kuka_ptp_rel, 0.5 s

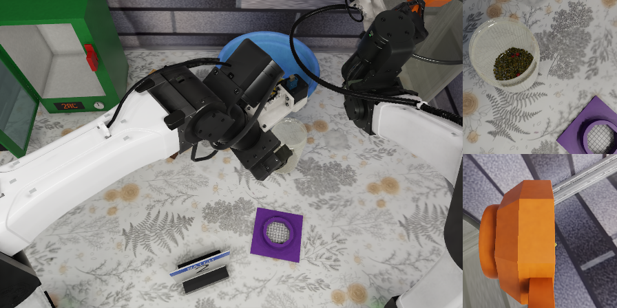R joints 10 104 71 44 51 -69, 515 -340 330, 75 -65 12, -39 -30 87, 15. L joints -50 106 103 -53 6 5, 294 -71 218, 27 -48 -84, -84 -53 3, 88. Camera -3 -2 709, 49 -2 -87, 0 -100 2

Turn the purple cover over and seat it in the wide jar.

R: PTP_REL {A1 -0.08, A2 0.00, A3 0.05, A4 -0.19, A5 -0.27, A6 24.40}
R: GRIP(0.0)
L: PTP_REL {A1 -7.61, A2 0.65, A3 -4.79, A4 -0.15, A5 -6.37, A6 -13.38}
L: GRIP(88.3)
